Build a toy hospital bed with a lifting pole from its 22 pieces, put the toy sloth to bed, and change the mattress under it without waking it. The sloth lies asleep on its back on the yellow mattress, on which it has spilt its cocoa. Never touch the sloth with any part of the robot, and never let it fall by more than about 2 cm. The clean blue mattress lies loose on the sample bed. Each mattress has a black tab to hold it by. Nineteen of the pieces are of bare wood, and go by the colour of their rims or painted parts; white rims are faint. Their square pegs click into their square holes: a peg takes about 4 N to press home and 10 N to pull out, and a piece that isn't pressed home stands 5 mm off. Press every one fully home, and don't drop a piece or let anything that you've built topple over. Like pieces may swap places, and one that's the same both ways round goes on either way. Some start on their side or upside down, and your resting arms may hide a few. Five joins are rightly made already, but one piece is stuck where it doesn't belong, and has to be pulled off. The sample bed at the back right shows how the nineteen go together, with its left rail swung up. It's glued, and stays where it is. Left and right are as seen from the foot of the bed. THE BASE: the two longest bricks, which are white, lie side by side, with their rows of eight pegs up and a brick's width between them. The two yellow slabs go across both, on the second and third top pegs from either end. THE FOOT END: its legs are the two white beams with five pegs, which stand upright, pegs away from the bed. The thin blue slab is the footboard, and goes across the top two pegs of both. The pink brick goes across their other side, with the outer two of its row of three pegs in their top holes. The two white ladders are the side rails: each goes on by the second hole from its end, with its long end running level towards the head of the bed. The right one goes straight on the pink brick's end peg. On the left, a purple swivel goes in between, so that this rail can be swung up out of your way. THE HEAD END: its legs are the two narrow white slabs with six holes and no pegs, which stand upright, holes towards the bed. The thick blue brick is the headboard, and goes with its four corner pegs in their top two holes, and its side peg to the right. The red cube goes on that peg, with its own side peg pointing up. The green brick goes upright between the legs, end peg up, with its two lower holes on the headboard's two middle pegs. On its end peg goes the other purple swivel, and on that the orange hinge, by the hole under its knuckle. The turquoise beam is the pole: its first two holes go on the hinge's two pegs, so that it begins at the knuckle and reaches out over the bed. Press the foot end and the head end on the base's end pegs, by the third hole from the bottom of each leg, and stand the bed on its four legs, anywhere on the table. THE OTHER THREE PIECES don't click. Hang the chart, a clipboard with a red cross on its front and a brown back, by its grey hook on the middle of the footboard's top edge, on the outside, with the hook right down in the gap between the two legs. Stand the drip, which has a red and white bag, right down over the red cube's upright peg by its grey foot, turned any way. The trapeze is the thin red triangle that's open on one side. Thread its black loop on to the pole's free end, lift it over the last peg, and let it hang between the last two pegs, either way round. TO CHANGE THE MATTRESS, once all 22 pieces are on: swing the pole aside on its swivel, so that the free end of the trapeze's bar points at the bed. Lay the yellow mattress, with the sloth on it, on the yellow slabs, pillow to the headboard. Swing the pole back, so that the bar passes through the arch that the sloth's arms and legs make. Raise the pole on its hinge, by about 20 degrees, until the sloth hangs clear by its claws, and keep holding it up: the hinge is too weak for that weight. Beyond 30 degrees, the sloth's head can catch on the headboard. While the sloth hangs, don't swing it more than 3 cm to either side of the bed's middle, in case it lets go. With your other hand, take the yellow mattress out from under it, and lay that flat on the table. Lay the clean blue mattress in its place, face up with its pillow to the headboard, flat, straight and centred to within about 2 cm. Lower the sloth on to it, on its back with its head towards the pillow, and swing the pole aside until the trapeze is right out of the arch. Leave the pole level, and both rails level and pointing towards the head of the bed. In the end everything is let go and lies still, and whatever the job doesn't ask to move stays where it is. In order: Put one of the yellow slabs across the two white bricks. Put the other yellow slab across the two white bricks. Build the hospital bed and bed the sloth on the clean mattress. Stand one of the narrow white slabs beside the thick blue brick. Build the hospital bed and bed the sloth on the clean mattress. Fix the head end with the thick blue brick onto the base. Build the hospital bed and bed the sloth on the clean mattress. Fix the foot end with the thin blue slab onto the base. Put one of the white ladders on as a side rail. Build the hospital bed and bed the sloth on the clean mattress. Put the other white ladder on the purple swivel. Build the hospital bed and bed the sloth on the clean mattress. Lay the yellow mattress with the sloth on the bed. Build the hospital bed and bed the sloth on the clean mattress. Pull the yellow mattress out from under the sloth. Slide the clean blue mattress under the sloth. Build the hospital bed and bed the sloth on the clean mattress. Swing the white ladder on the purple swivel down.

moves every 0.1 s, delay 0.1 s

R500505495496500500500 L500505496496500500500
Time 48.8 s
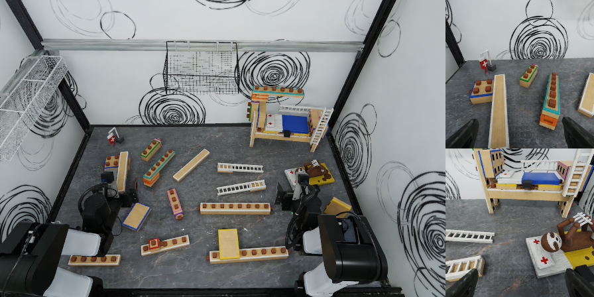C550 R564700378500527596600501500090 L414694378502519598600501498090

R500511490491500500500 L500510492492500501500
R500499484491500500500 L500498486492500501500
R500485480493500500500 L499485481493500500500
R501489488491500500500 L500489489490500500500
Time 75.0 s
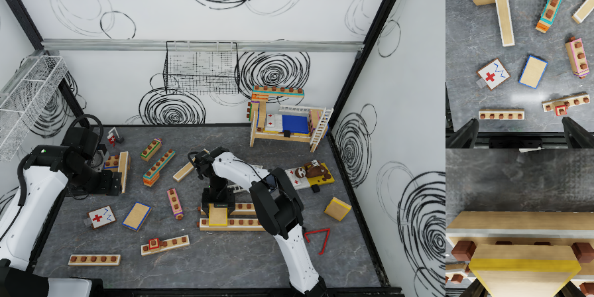C550 R498714354500596474600500500063 L413671353500597526600500500090

R499500502
R499499502
R499500502
R499500502
R499501502
R500500500
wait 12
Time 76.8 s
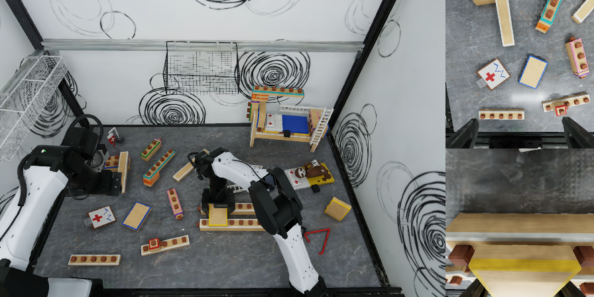C550 R498715354500596473600500500063 L413671353500597526600500500090

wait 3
R501503500
R501506499
R502510498499500499490
R502513497
R503516497498500498490
R504519496498499498490
R504522496497499497490
R505525495497499497490
R505527495496500497490
R506529494496500497490
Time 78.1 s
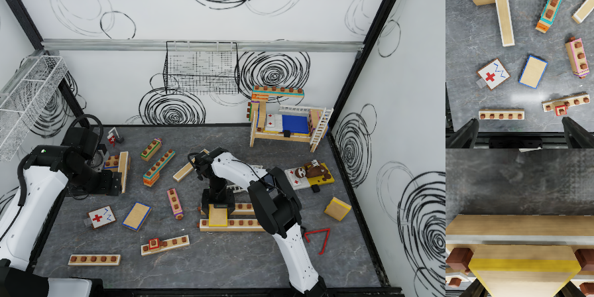C550 R498716354501596472600499501064 L413671353500597526600500500090

R506529493496500496490
R507532493496499495490
R507532493496499495490
R507532493496499495490
R505523495498500497490
R503515497499500498490
R501507498500500500490
R499499500501500501490
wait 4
R500495498500500500490
R501490497499501500490
R501488497499503500490
R502487498500504501490
R505488497501507501490
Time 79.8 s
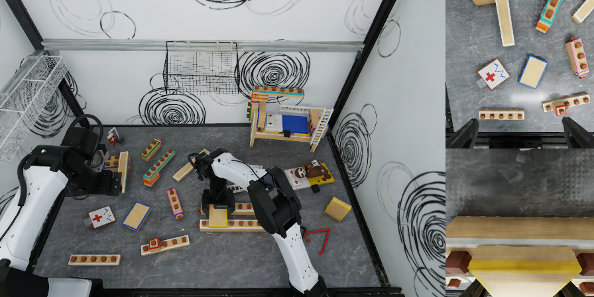C550 R498716354500596472600500500063 L413671353500597526600500500090

R508488495501509501490
R511488492501511501490
R513488493501513501490
R514489494501513501490
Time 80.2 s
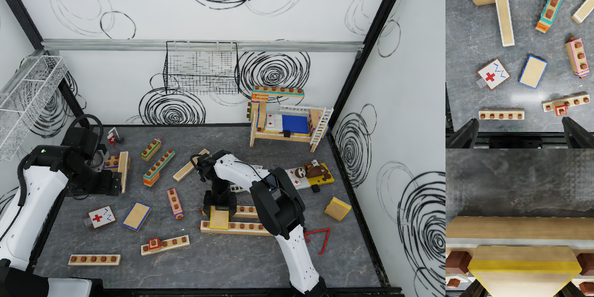C550 R500716352499596471600500494063 L413671353500597526600500500090

R514489494502513502490
R512492495502511501490
R510494496502510501490
R507495498502508501490
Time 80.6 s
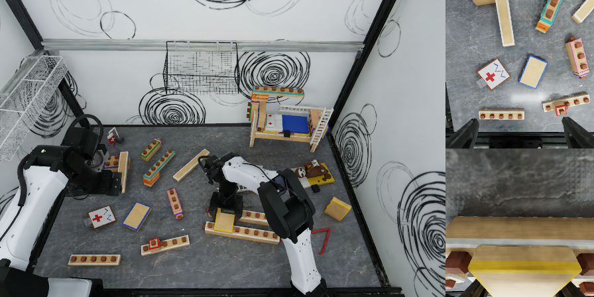C550 R504716350496596472599500484063 L413671353500597526600500500090

R506496498502506501490
R506497498501505501490
R506499498501505500490
R506500498501504500490
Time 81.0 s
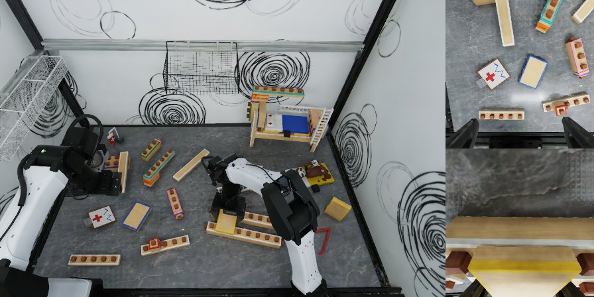C550 R506716349494596472598500479063 L413671353500597526600500500090

R505501498500504500490
R504501498
R503501498
R503501498
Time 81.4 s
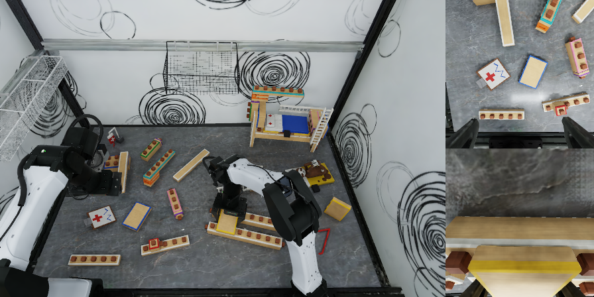C550 R507716349494596472597500477063 L413671353500597526600500500090

R503501499
R503501499
R503501499
R503501499
R503501499
R503501499
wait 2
R501501499500500500527
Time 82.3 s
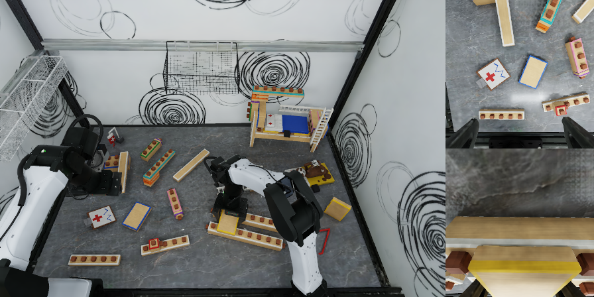C550 R507716348493596473597500476063 L413671353500597526600500500090

R501501499500500500527
R501501500500500500524
R498498502
R497497503
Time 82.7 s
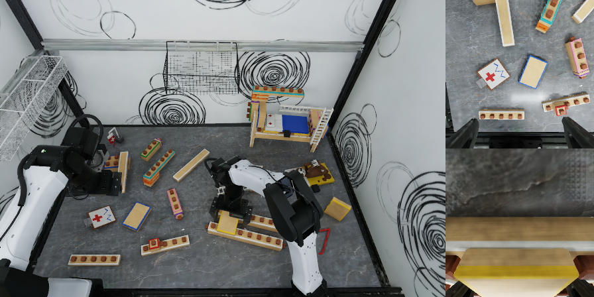C550 R508717347494596471597498475089 L413671353500597526600500500090

R497497503
R497497503
R497498503
R497497503
R497497503
R497497503
R497497503
R497497503
R498498503
R498498503
R498498503
R497498503
R498498503
R498498503
R498498502
R498498502
R498498502
R499498502
R499498502
R499499502
R499499502
R499499502
R498499502
R499499501
hold
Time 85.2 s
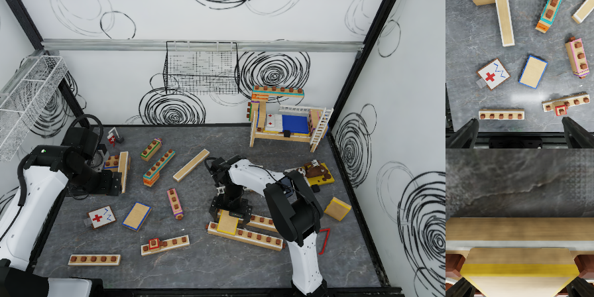C550 R508717348494596472597499475089 L413671353500597526600500500090

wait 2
R501494499500500500500
R503488498498500499500
R503480500
R504474501499499499500
R507472507502498500500
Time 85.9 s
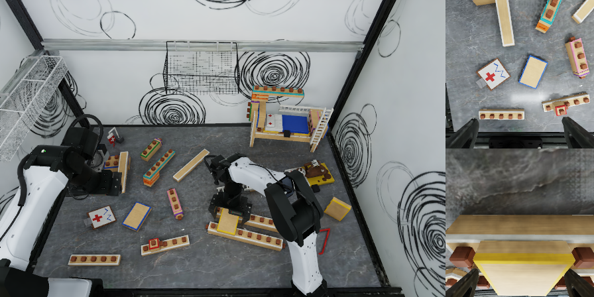C550 R507714349493596473597500475089 L413671353500597526600500500090

R511471511505498502500
R521475522513498504500
R530479530519499505500
R542484534524500504500
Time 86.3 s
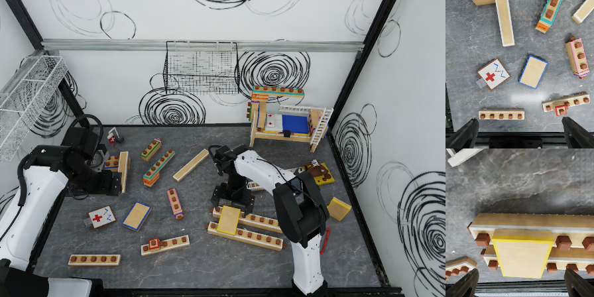C550 R510706354489597479596505474089 L413671353500597526600500500090

R548489536527500503500
R556490536530501501500
R560489537532501499500
R565487534534503496495
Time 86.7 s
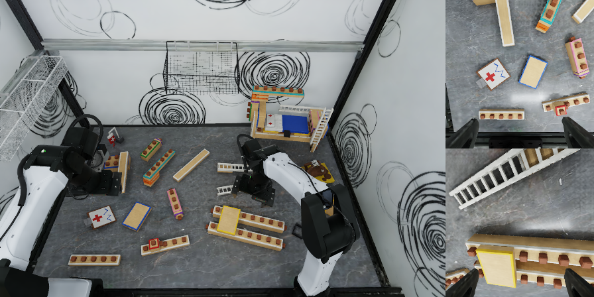C550 R527702362485599503595515471089 L413671353500597526600500500090

R567486531536503493495
R569486524536504489500
R571484521535506487500
R572482516535507483500
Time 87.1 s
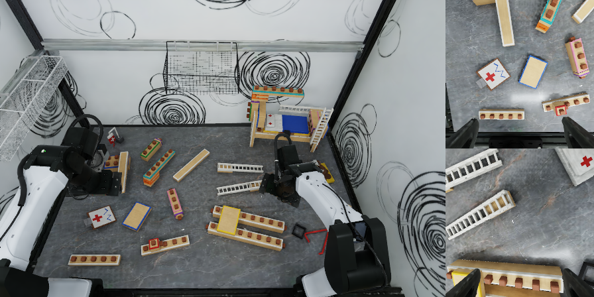C550 R549699366491594533593520468085 L413671353500597526600500500090

R573481511534509481500
R573482503533510478500
R573480498532512476500
R571480491530514473500
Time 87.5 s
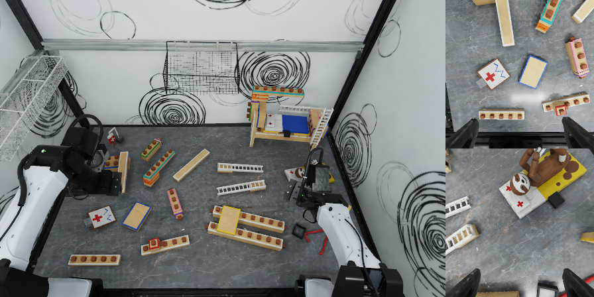C550 R572697363511580558591515461085 L413671353500597526600500500090

R569479485529515471500
R562484480525516472500
R557489476523517474500
R539503488516511482500
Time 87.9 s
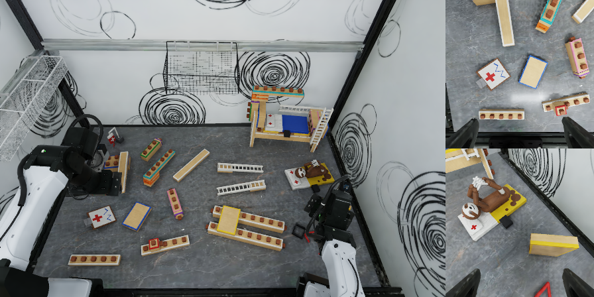C550 R592697354540560569585505447085 L413671353500597526600500500090

R523515500510506489500
R513514511506501493500
R510514512504500495500
R509499511506500495500
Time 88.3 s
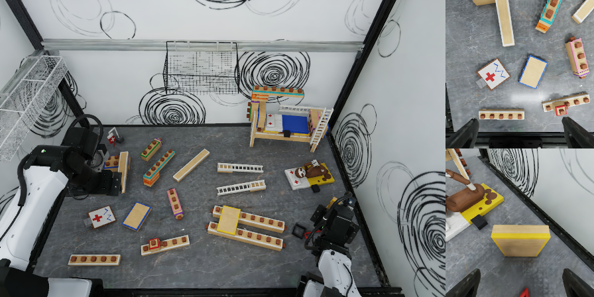C550 R599707350548557567581500441085 L413671353500597526600500500090

R507487510509500494500
R505484509509500495500
R503488506507500496500
R502492504505500496500
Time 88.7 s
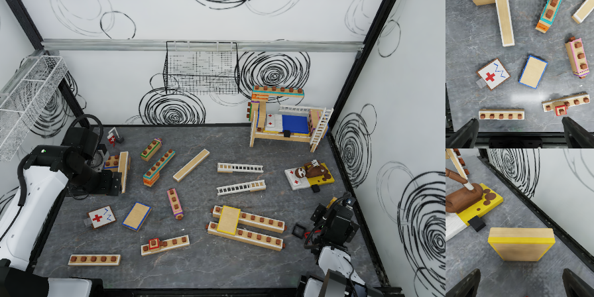C550 R600707352549554568581500442085 L413671353500597526600500500090

R502493503504500497500
R503494502504500497500
R503495501503501497500
R502495502503500497500
R502495502503500497500
R503495501504501497500
R503495502504501497500
R503495502504500497500
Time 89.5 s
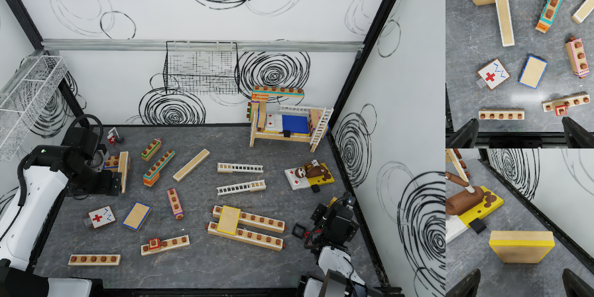C550 R600707353550553569581500442085 L413671353500597526600500500090

R503495501503501497500
R502496501503501497500
R502496501503500498500
R503496501503501498500
R502496501503501498500
R501496501503500498500
R502496501503500498500
R503496501503501498500
R501496501503500498500
R501496501503500498500
R502496501503500498500
R501496501503500498500
R505496507505500496500
R508496513507500495500
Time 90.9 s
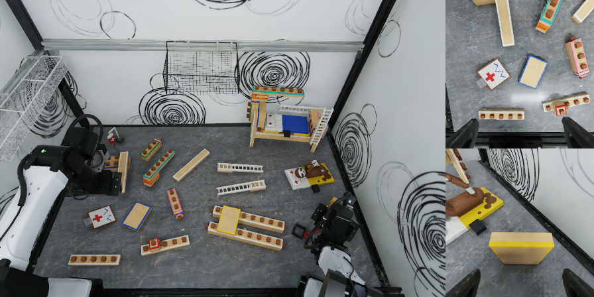C550 R600706353550552569581500442085 L413671353500597526600500500090

R509499514507500495500
R508498512507500495500
R509496512508500495500
R508499511507500496500
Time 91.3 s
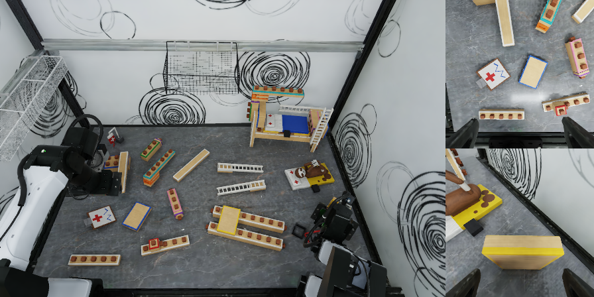C550 R602710355550553569581499441085 L413671353500597526600500500090

R507501510506500496500
R505499509505499496500
R505496508505499497500
R504496507505499497500
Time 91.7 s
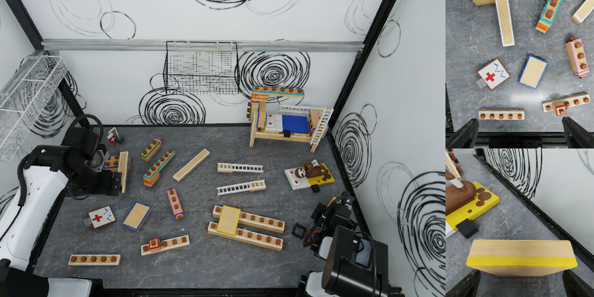C550 R604714357551553568581499441085 L413671353500597526600500500090

R504497506504499497500
R503498506504499497500
R503498506504499498500
R503495506504499498500
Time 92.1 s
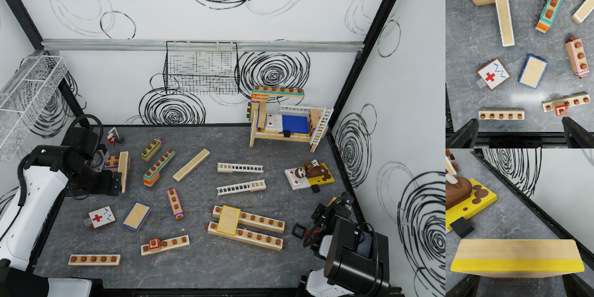C550 R604716357551554567580498440085 L413671353500597526600500500090

R502493506504499497500
R502491506505499497500
R502491506505499497500
R502492505504499497500
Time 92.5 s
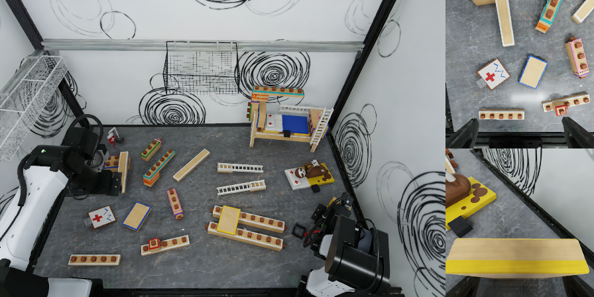C550 R605717357551554567580498440085 L413671353500597526600500500090

R502492505504499497500
R502492505504499497500
R502492505504499498500
R502492505504499498500
R502493505504499498500
R502492505504499497500
R501492505504499497500
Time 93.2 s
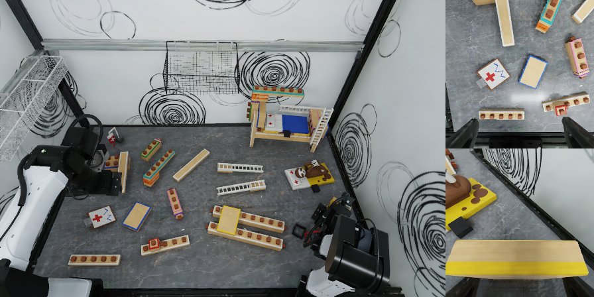C550 R605717357551553568580498441085 L413671353500597526600500500090

R501492505504500497500
R502492505504500498500
R502493505504500498500
R502493505504500498500
R502493505504500498500
R502492505504500498500
R502492505504500498500
R502492505504500498500
R502492505504500498500
R502492505504500498500
R502493505504500498500
R502494504503500498500
R501497502
R501498501
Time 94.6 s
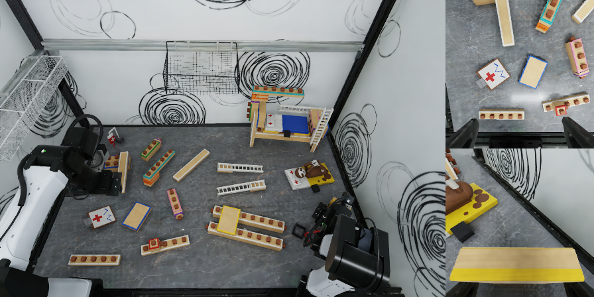C550 R605715358552551569580499441085 L413671353500597526600500500090

R500499501501500499460
R500499501501500499460
R500500500500500500460
R500500500500500500460
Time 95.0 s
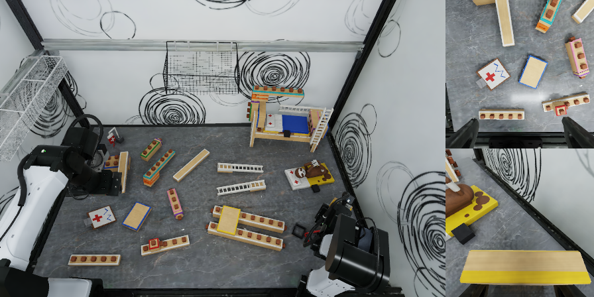C550 R605715358552550569580499441063 L413671353500597526600500500090

R500500500500500500460
R500500500500500500460
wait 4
R499501497497500501490
R498502495495500502490
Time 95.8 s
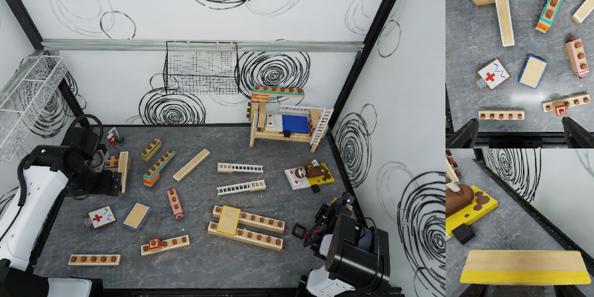C550 R605715358552550569580499441064 L413671353500597526600500500090

R497497494493500503490
R497493494493500503490
R495487495493499504490
R492488493491498506490
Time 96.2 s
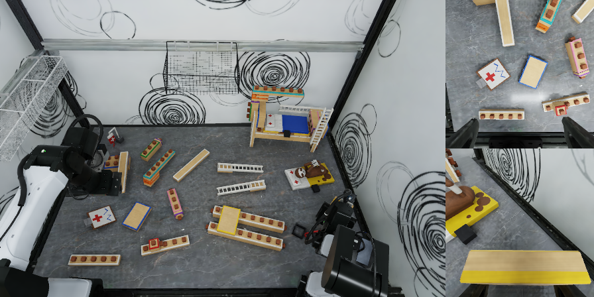C550 R605711358551552568580499441064 L413671353500597526600500500090

R481495498485495512490
R471501503480492517490
R458504505473489521490
R450505500469488524490
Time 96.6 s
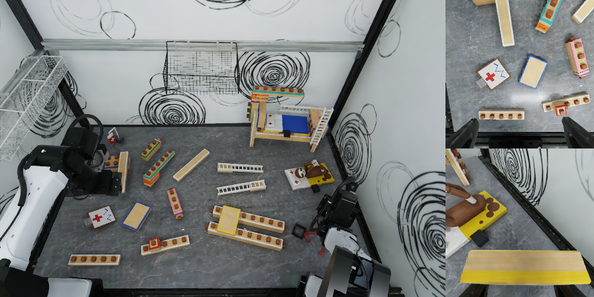C550 R602704362544561566583499445064 L413671353500597526600500500090

R442501490465488526490
R438497480462488526490
R434494469461489525490
R433492462460490524490
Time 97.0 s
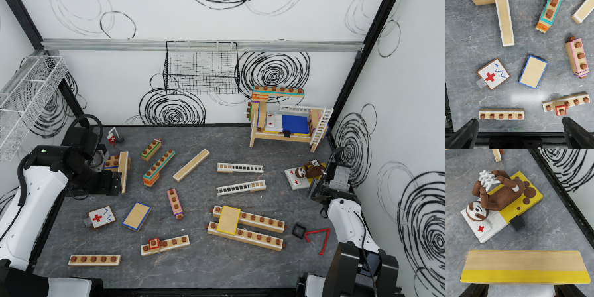C550 R587696368521582554590504458064 L413671353500597526600500500090

R434497453459491522490
R436500449458492520490
R439506445457493517490
R442509445457494515490
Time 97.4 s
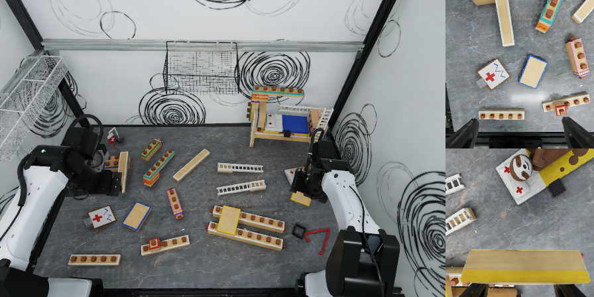C550 R568692363499596527594510468064 L413671353500597526600500500090

R446515444457495512490
R449518443457496510490
R455519444459497506490
R460518446460497504490
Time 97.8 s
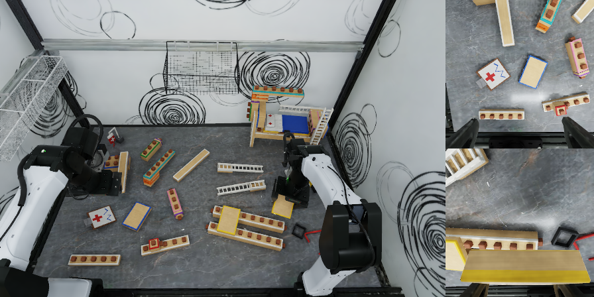C550 R551697354488599491596509473064 L413671353500597526600500500090

R468516452465498501490
R474514457468498499490
R484513465476500499490
R492513472483501499490
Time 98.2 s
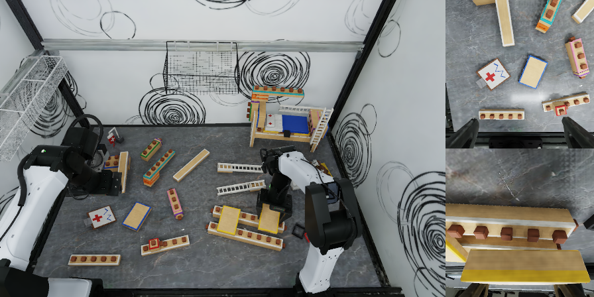C550 R540706345488592463597504478064 L413671353500597526600500500090

R498506478488502499490
R501502480489502499490
R500500481490501499490
R501499481490501499490
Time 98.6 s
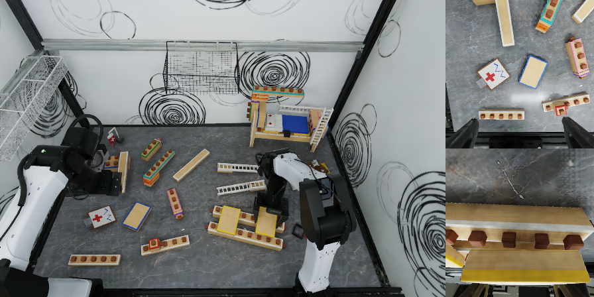C550 R538709343488590459597503477064 L413671353500597526600500500090

R501498481490501499490
R501498480490501499490
R501498480490501498490
R501498480490501499490
R501498480490501499490
R501498480490501499490
R501498480490501499490
R501498480490501499490
R501497481490501498490
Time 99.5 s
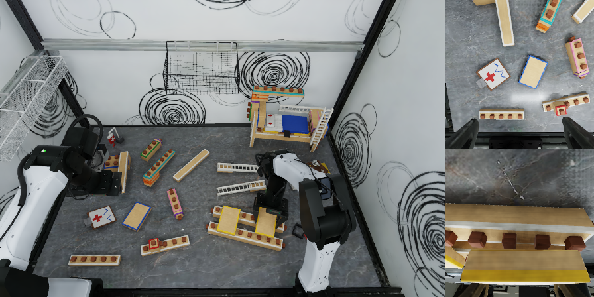C550 R538709343488590458597503477064 L413671353500597526600500500090

R501497485492501498490
R501497489494501499490
R502497492496501499490
R502497493496500499490
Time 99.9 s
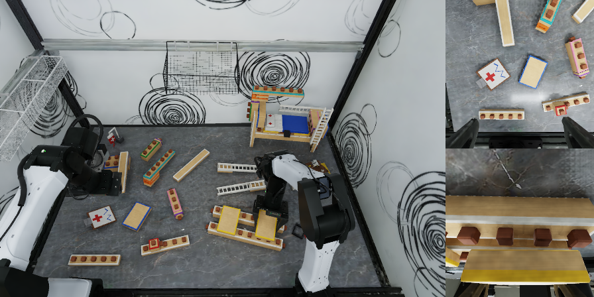C550 R538709340488588455597501476064 L413671353500597526600500500090

R502497493496500499490
R502497493496500499490
R502497494497500499490
R502497494497500499490
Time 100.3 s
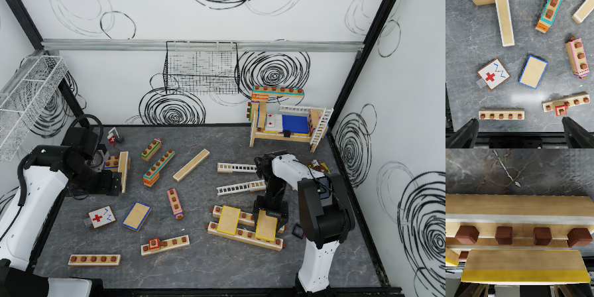C550 R538709340488588454597501476064 L413671353500597526600500500090

R502497494497500499490
R502497494497500499490
R502498494497500499490
R502497494497500499490
R502498495
R502498496
R501498496
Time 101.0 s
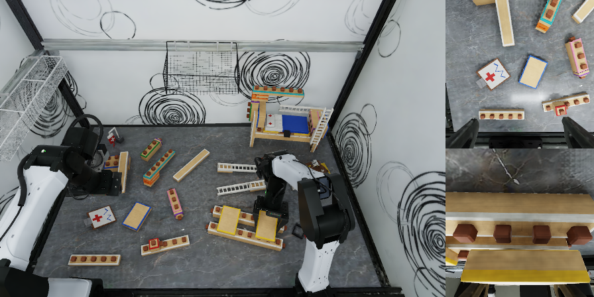C550 R538709339488588453597500476064 L413671353500597526600500500090

R501498496
R500501498
R499503500500500498490
R499504501
R499504501
R500506501
R501506501
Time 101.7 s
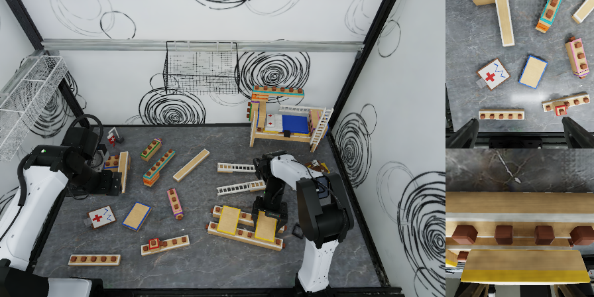C550 R538709339489587453597499476064 L413671353500597526600500500090

R501507500
R501506501500499499490
R501505501
R501504501
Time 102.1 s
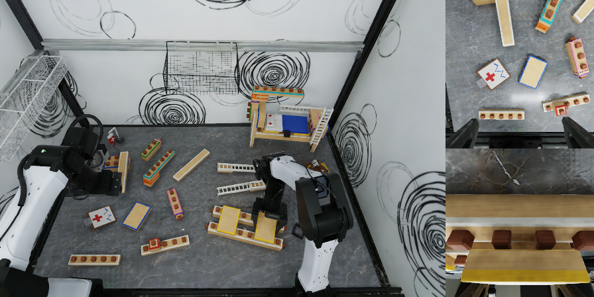C550 R538711339489587452597499476064 L413671353500597526600500500090

R501503502
R501502502
R501502501
R501502501
R501502501
R501502501
R501502501
R501502501
R502502501
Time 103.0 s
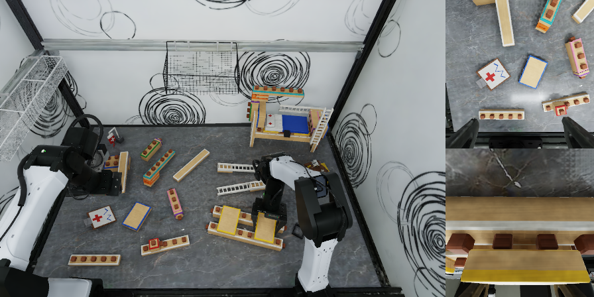C550 R537711339489587452597499476064 L413671353500597526600500500090

R502501500
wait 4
R501500501
R500501502
R501501501
R502502501
R502500499499500500490
R502498498
R501498499
R500499501500501501490
R501499503
R502500504501500500490
R504499503
R505498501500499499490
R505497500
R504495498498499500490
R503496500499500500490
R502496501500500501490
R503497503
R504498505501500501490
R501498503
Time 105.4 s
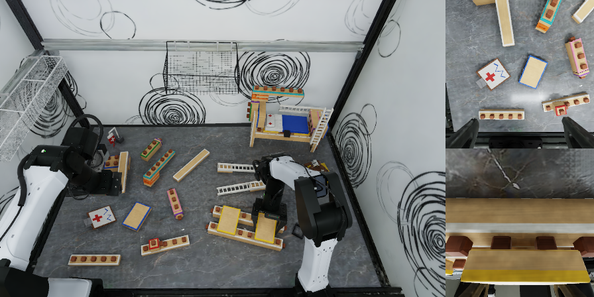C550 R538712339489587452597499476064 L413671353500597526600500500090

R498497500500499500490
R498497500
R499497500
R500497500
R500497501
R500500500
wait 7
R499501502
R498501503501500500490
R499501502
R501500501500499499490
R500499499
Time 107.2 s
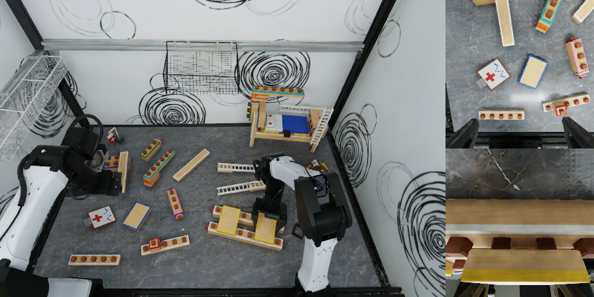C550 R538712339489587452597499476064 L413671353500597526600500500090

R499497497498500500490
R498498499
R497498501499501501490
R497499502500501501490
R498499504501500500490
R499498503
R500497502500499499490
R498496500499500499490
R497495499498500500490
R499495500
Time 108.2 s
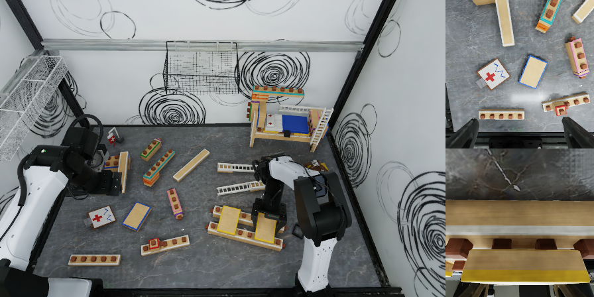C550 R538712339490587452597498477064 L413671353500597526600500500090

R501496501500500501490
R501496501
R501496500
R501495500
R501494501
R500500500500500500490
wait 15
R500503502
R501506504502500500490
R501509506
R501511508504499500490
